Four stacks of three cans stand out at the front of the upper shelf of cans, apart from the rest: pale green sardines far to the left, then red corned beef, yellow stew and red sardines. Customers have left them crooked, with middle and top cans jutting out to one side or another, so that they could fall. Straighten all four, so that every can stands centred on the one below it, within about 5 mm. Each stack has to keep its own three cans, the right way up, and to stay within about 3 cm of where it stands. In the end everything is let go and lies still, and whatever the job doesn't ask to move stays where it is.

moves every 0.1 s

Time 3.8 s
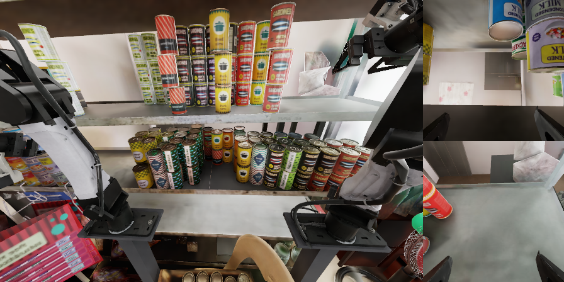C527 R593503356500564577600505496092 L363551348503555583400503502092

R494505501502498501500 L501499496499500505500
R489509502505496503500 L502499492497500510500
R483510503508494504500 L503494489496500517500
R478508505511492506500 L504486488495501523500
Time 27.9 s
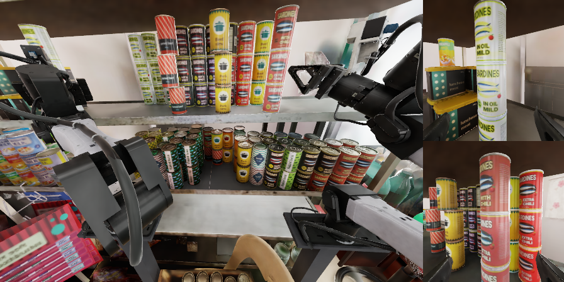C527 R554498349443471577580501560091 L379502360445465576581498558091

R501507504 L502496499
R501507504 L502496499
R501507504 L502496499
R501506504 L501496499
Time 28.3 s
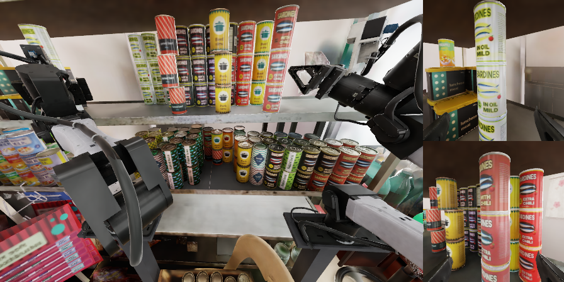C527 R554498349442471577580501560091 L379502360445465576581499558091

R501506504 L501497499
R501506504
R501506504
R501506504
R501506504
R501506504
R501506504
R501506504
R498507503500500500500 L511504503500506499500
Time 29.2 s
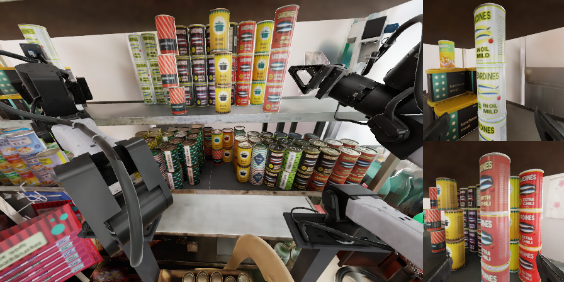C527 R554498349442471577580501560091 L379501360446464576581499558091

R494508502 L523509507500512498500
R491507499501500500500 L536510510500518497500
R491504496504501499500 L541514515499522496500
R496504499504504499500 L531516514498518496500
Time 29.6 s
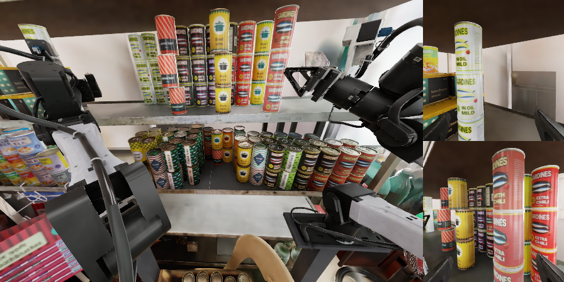C527 R550498347437470572575501566091 L390498361459460582590498544091

R497502498505505499500 L531517513498519496500
R495500495507505499500 L535519514497521496500
R498500496506505499500 L528520513496518497500
R499501498506506499500 L530520513496519497500
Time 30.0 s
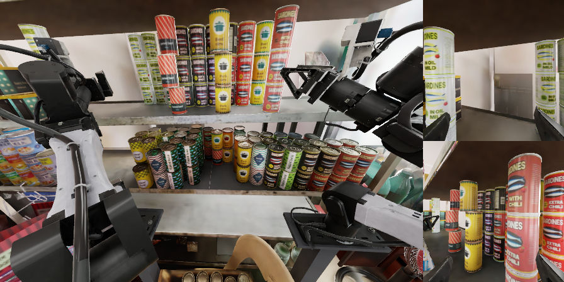C527 R546498344435466568573497568091 L401498363475458587596498527091

R497502497505506499500 L534521513496521496500
R497503498504505498500 L527520512496518497500
R496504500503506497500 L528519510496518497500
R492505500503506497500 L532520510495521497500
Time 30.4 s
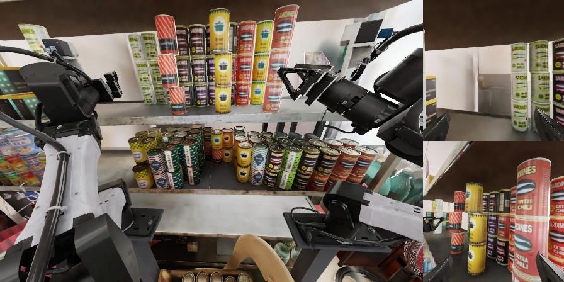C527 R543497341434463565572495570091 L411498364492457590600498508091

R486506498503504497500 L541518507495525498500
R485509501501506496500 L542519506495526498500
R479512506499509494500 L543519505495527499500
R474512507498510493500 L543520503494527499500
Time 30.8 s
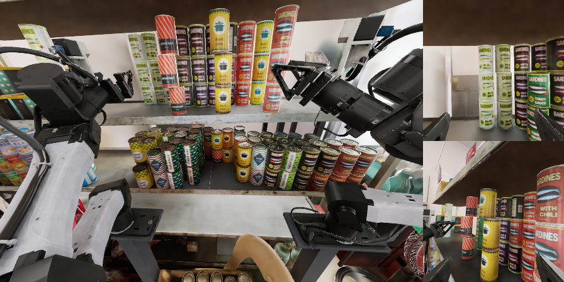C527 R538496337432460561568494573091 L423498365513456589599499485091

R473507513496513494500 L542513498496525500500
R474501517495516495500 L541506493497524500500
R482499516496514496500 L529506495497518500500
R482499519496515498500 L528505495497517502500
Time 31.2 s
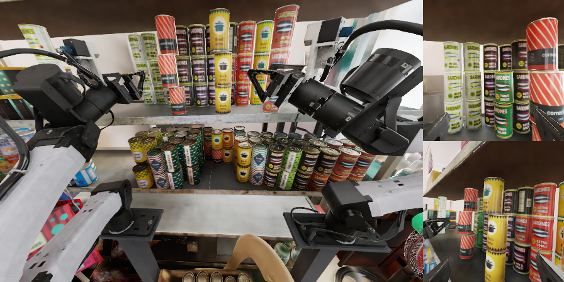C527 R526497340436465568574494567091 L436499363537457582591499458091

R482496522496515501500 L532504494497519503500
R484498517496511499500 L527504495497516502500
R484503518495510498500 L524507497496514502500
R490496517496509502500 L522509499495513503500
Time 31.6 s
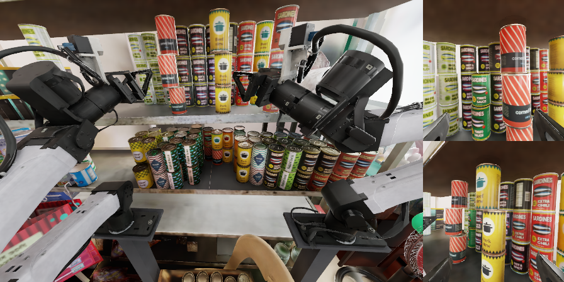C527 R519498346444468576581497559091 L445498360552458574582500442091

R489494518496509503500 L523509499496513503500
R491497515497507502500 L518508501496510503500
R494495512497506503500 L515509502496508503500
R496494510498505503500 L512509504496506503500
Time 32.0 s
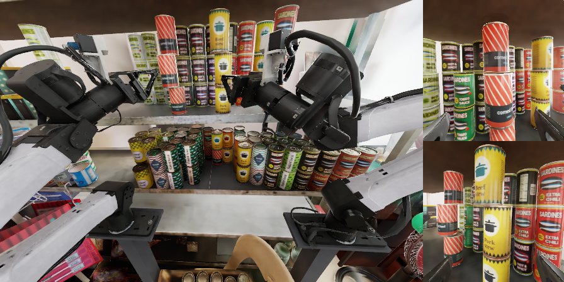C527 R513501351448472580584498554091 L451498358561459568574500433091

R497492508498505504500 L511508504496505503500
R498492508498505504500 L511508504496505503500
R497493507498504503500 L509508504496504503500
R498496504499502501500 L507510506496502502500
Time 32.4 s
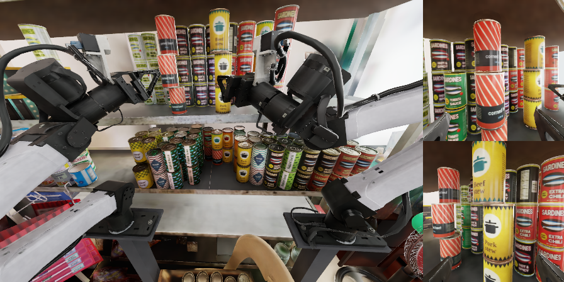C527 R511501353450473582586499551091 L453498357565460565570500429091

R500497501500501500500 L505512507496501502500
R501497499 L503513508496500502500
R502497499 L502513509496499502500
R502497500 L502513509496499502500
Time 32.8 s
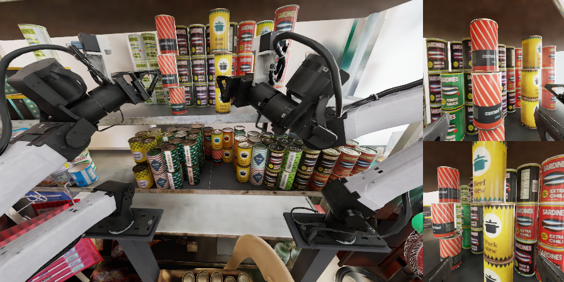C527 R511501353451473583586499551091 L454498357566461564569500428091

R502497501 L502513509496499502500
R502497500 L501513509496499502500
R501497500 L502513509496500502500
R501497500 L501512509497500501500
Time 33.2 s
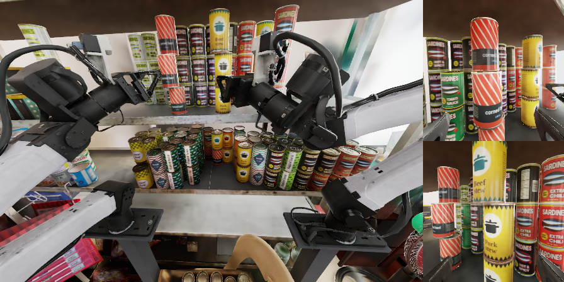C527 R511501353451473583586499551091 L454499357566461564569500428091

R501497500 L502512508497500501500
R501497500 L502512509496500501500
R501498500 L502513509496500501500
R501497500 L502513509496500502500
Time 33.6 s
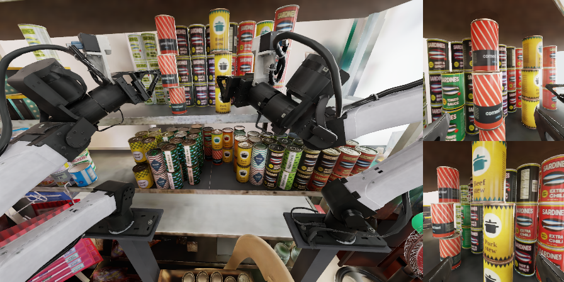C527 R511501353451473583586499551091 L454498357566460564570500428091

R501497500 L502513509496500502500
R501497500 L503513508496500502500
R501497500 L503513508496500501500
R501497500 L502512509496500501500
R501497500 L502512509496500501500
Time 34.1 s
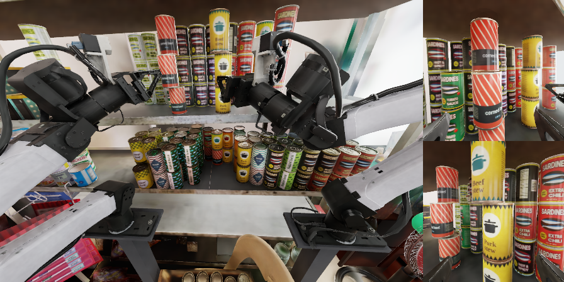C527 R511501353451473583586499551091 L454499357566461564569500428091

R501497500 L501512509496500502500
R501497500 L502512509496500501500
R501497500 L502512508496500501500
R500498500 L503512508496500501500
